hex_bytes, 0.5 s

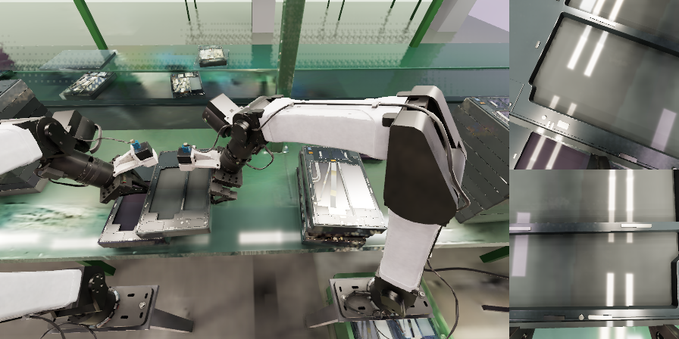R -99 441 316, -48 87 -4, -7 0 100, 94. L -275 440 300, 50 84 20, 41 -3 -91, 0. Camera 557, 0 77 64, 100 -1 0

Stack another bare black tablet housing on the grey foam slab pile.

A858609667EA8D37E400067172067C7D98487A8FFF
